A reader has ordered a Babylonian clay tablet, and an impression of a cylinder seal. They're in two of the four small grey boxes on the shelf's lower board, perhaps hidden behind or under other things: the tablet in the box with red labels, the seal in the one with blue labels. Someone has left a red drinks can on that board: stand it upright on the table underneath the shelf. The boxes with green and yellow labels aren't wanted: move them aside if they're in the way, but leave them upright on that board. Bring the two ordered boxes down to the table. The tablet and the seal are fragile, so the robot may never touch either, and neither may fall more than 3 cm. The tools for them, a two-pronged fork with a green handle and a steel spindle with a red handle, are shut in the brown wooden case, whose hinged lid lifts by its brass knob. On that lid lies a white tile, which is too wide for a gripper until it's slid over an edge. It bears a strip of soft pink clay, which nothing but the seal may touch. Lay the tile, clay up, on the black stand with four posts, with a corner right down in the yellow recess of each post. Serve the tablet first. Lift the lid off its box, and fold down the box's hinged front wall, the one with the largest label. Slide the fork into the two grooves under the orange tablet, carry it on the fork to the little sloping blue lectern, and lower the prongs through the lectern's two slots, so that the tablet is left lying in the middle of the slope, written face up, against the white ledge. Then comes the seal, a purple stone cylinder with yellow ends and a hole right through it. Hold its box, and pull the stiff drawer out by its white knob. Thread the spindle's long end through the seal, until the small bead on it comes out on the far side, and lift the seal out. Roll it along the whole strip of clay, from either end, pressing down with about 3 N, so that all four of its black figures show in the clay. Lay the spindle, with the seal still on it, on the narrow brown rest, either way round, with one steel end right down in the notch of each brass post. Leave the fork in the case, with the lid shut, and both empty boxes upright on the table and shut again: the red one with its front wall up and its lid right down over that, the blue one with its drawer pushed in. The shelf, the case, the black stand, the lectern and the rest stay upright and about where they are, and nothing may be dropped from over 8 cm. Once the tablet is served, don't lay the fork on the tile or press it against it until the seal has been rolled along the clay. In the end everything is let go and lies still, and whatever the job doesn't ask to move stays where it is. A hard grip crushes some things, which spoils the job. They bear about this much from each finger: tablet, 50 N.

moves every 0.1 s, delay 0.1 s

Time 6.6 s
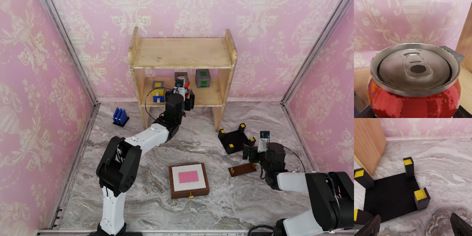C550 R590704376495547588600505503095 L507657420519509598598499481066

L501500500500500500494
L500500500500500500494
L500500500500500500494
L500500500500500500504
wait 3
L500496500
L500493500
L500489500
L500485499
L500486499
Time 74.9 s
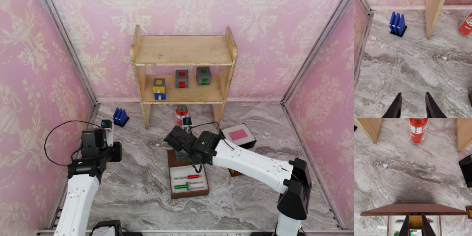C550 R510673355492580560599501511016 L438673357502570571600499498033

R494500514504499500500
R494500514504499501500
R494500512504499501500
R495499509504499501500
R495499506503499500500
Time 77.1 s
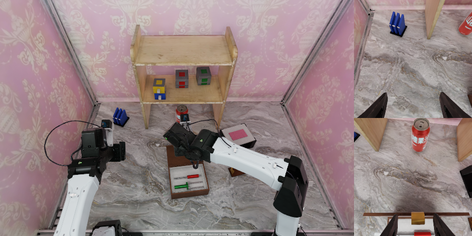C550 R509673361491576564599500513049 L438673357502570571600499498080

R503501499 L500500500500500500508
R503501499
R503501499
R503501499
R502501499 L507488499503500500500
R502499499 L515476498506500500500
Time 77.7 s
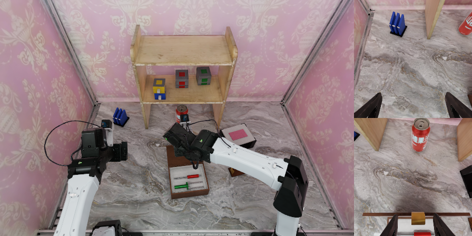C550 R509674361492576564599500513049 L438673357502570571600499498088

R502492494 L523466495508499500500
R503486488 L526460493508498499500
R504482486 L522463492507496499500
R509478484 L521468491505495498500
R515476485501501502500 L522472491505494498500
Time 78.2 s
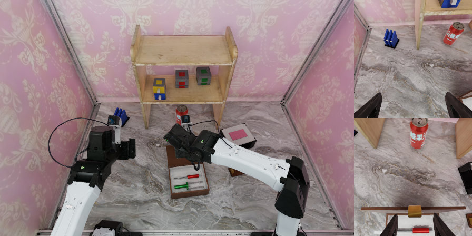C550 R510673358493577563599499512049 L450661355505561579600500494088

R519477487 L522473492504494499500
R528486490 L522472496506493499500
R533497494501502499500 L522471502507492499500
R536503498 L523474506506492499500
R536502503 L523477512507492499500
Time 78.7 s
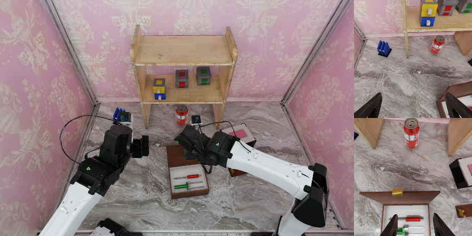C550 R521668353493577563599501510049 L465648354507553585600498493088

R535499505503501500500 L524477516508492499500
R533497504503500501500 L525477519509492498500
R533497503503499502500 L526475524510493498500
R535499504503499502500 L526476528511493497500
R535500504 L526478529511494498500
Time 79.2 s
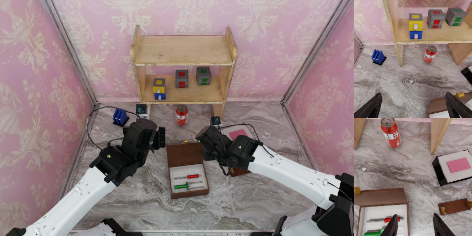C550 R539669354497576565600500505049 L477643360504546588600498496088

R535500504502498501500 L527481532511495498500
R534500504502498501500 L528482534511496498500
R533501503502498501500 L527483535510497498500
R534501503502497501500 L527486536510497498500
R534501503502497501500 L526488537510498499500
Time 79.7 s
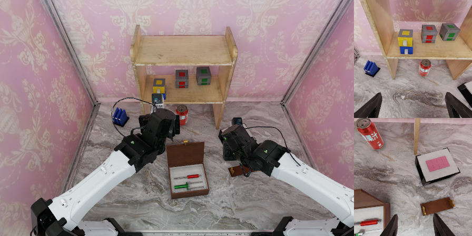C550 R557671354499575566600500501049 L488641373502538592600497499088

R533501504502497501500 L525490538510498500500
R533500504503496501500 L522494540509499500500
R532501504503495500500 L519496542508499500500
R532501504503495500500 L518497541507499500500
R531500505503495500500 L515500543507499500500
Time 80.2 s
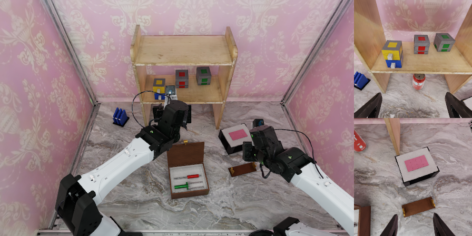C550 R574672354501574568600501497049 L497642385502531595600497499088

R531500506503494501500 L514504543506500500500
R531500506502494501500 L512507543505501500500
R529500506503493500500 L511510545504501500500
R526500507503492500500 L511511545504501500500
R522500506503492500500 L511510542504501500500
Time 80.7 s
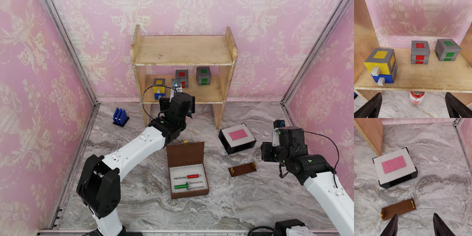C550 R594674354505573568600500492049 L501647403500527596600497501088

R519499507503492500500 L511514541503502501500
R514497507504492501500 L510514539503502501500
R507497507504492501500 L508511531
R499497507504492501500 L508512527501502501500
R494496507503493500500 L507510523500502502500
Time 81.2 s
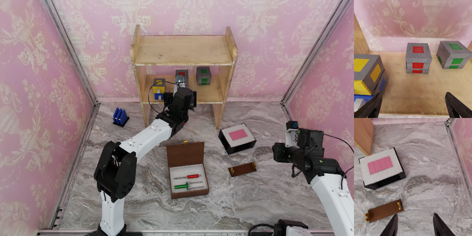C550 R603675354504573568600501493049 L504654415500525597600497501088

R493496507503494500500 L507510522499502502500
R495496506503495501500 L505512520498501502500
R495496506503496501500 L504513516498501503500
R495496506503496501500 L504513514497501503500
R495497505502497501500 L504512513497501503500
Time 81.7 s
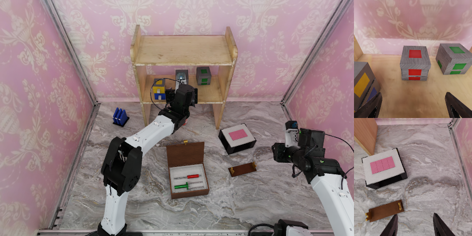C550 R602674355502572570600501497049 L506655421501524597600497500088

R497498504 L504511514497501503500
R499499502 L503512514497501503500
L502513514497501503500
L502514512496501503500
L501514509496501503500
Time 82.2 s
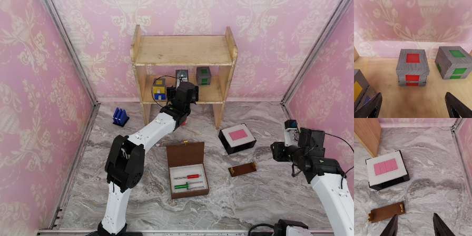C550 R601674356500571570600502499049 L507654425501524597600497500088

L501513506497501503500
L501513505497501503500
L501513505497501503500
L501513505497501503500
L501512504497501503500
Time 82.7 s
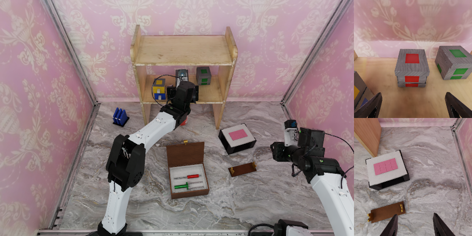C550 R601674356500571570600502499049 L507655426502525597600498499088

L500508503
L500503501
L500498501
L500497500
L500498500
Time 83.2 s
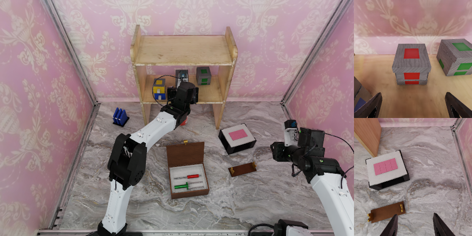C550 R601674356500571570600502499049 L507658426502527596600500498088

hold
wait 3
L500502504
L499504509
L499506515
L499509518
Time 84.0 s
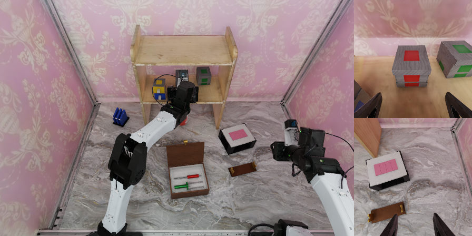C550 R601673356500571571600502499049 L507658428502527596600499498088

L499511519500499500500
L500511518
L501509518
L501507519
L500506519
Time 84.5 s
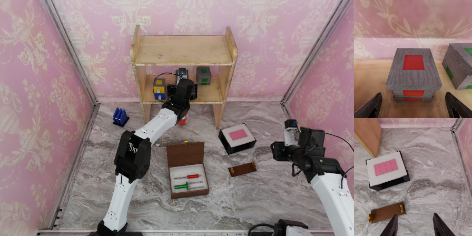C550 R601673356500571571600502499049 L506661437501526597600499500088

L500506518
L500507512
L501507510
L501507509
L501506510
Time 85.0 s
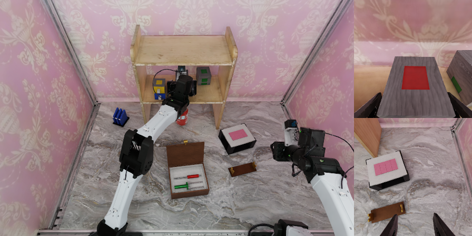C550 R601674356500571570600502499049 L506661443501525597600498500088

L500507508
L500509508
L501508508
L501507509
L501507505
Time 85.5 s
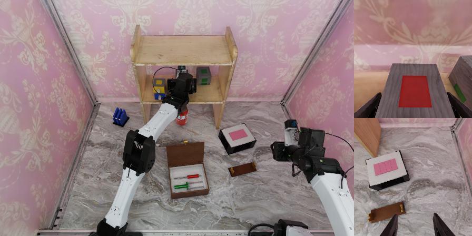C550 R601674356500571570600502498049 L506661446501525597600498500088

L500508502
L500508500
L501506500
L501506500
L501506500
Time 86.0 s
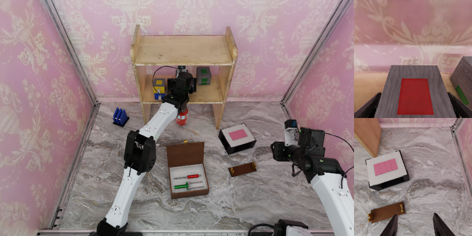C550 R601674356500571570600502498049 L506662447501526597600499500088

L501505501
L501505501
L501504501
hold
L500497500
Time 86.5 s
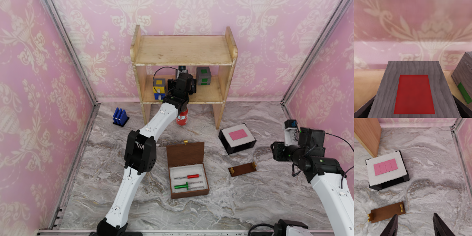C550 R601674356500571570600502498049 L506664447501527596600500499088

L500495500
L500496500
L500497500
hold
hold
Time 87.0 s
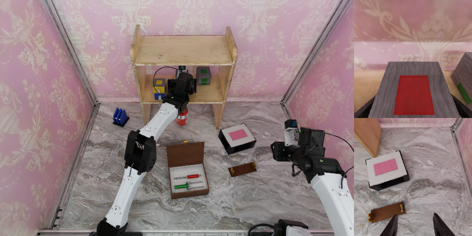C550 R601674356500571570600502498049 L506664447501527596600499499088

hold
L500499499500500500469
L500499499500500500469
L500499500500500500484
L500499499500500500495
L500499499500500500495
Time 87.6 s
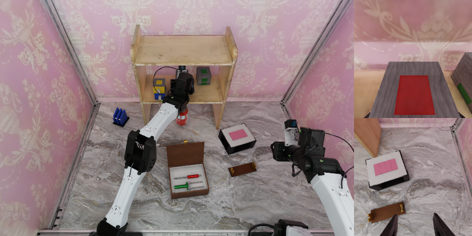C550 R601674356500571570600502498049 L506664447501527596600499499062

L500499500500500500495
L500499500500500500505
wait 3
L500496500
L500493500
L500490500
L500487501
L501488501
L500491501
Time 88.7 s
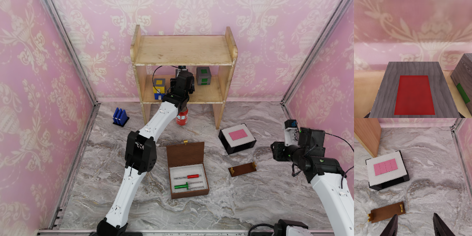C550 R601674356500571570600502498049 L506662446501529596600500499062

L501494501
L501496501
L501495502503500499500
L501494502503500498500
L501494502503500498500
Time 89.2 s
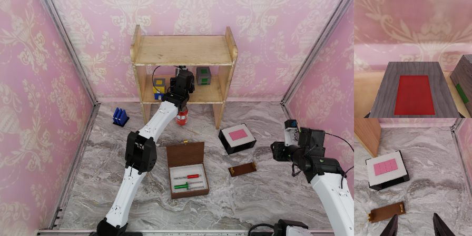C550 R601674356500571570600502498049 L506661446501529596600501499062

L501494502503500498500
L500494502503500499500
L500496501
L500498501
hold
L500502500
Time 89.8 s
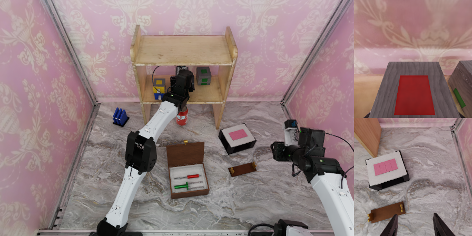C550 R601674356500571570600502498049 L507659447501526597600499499062

L500503499
L499503499
L499503499
hold
L499496499
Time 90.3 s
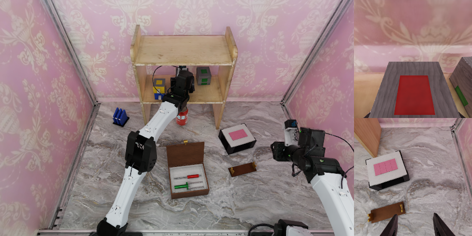C550 R601674356500571570600502498049 L507661447501527596600500499062

L500495499
L499495499
L499495499
L500495499
L499495500
L500495499
L500495499
L500494489
L500493479501500499500
L500491468
L499484463503499498500
L503485460504499497500
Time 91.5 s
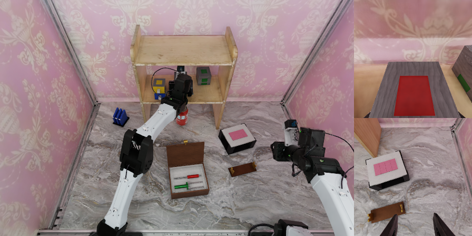C550 R601674356500571570600502498049 L504663441500529596600501499062

L506485460505499497500
L505485460504499497500
L503485461504499496500
L500485461504498496500
L499484460504498496500
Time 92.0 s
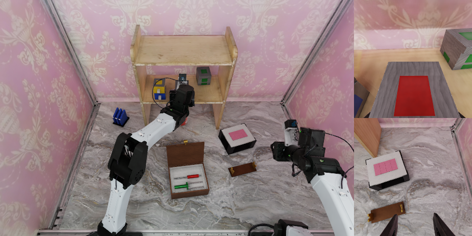C550 R601674356500571570600502498049 L506663424502530596600502497062

L499484460504497496500
L500485459504497496500
L498486459504497495500
L495490460504497496500
L485497464503497496500
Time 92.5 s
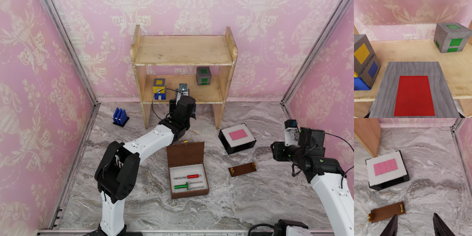C550 R601674356500571570600502498049 L506662407502529596600502497062

L477504467503496496500
L480502479503496496500
L476506488503496496500
L472509495504497496500
L473510496503498497500
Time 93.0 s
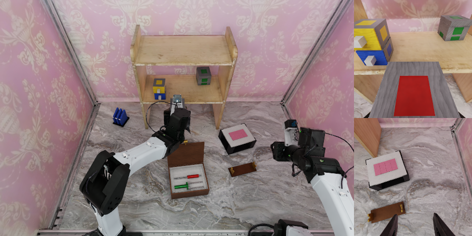C550 R601674356500571570600502498049 L499666399501528596600501499062

L469512498503498497500
L471510498504499497500
L476507497504500497500
L474509497504500498500
L473510498504501498500
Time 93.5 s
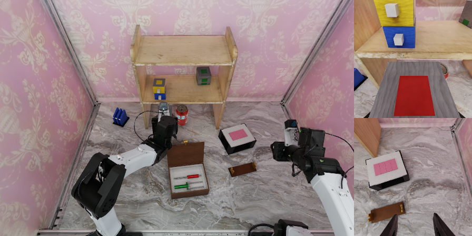C550 R601674356500571570600502498049 L485676397497529596600501503062

L480506498504501498500
L478507499504501498500
L477508498504501498500
L480508497504502498500
L474512498503501499500
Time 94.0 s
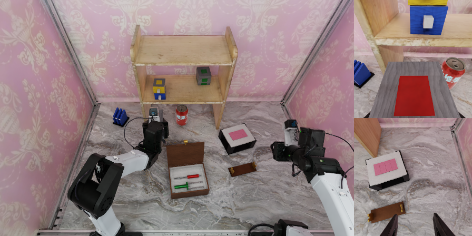C550 R601674356500571570600502498049 L475682397496528596600500504062

L474511498504501499500
L471514498504501499500
L469519498503501499500
L470522498503502500500
L471525499
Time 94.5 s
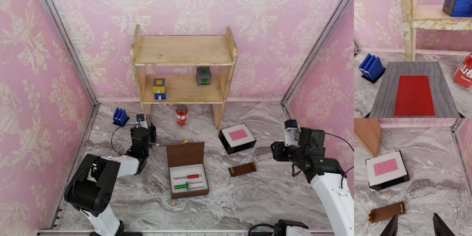C550 R601674356500571570600502498049 L459689395493526596600499507062

L471529498501502500500
L471528498
L472526498
L472526498502503500500
L473526497502503501500
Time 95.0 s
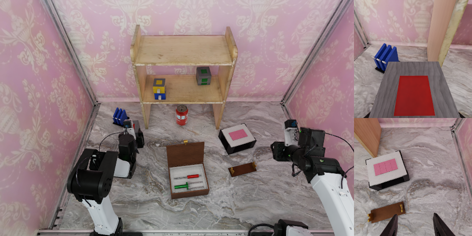C550 R601674356500571570600502498049 L444700395491527596600499510062

L475525497502503501500
L485517498502504500500
L492516498502504500500
L498516498501504500500
L498521497500503500500
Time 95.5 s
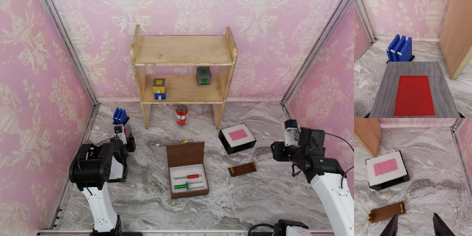C550 R601674356500571570600502498049 L435707394490526596599500510062

L497522496
L496519496
L498514497
L500513497
L501513497
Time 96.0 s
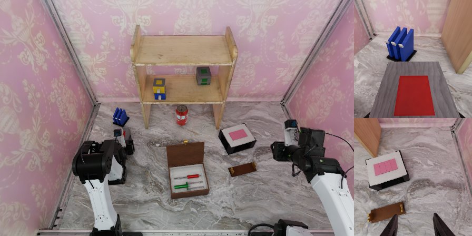C550 R601674356500571570600502498049 L433712394491526596600500509062

L502515497
L501516497
L501514498
L501510498
L501506499
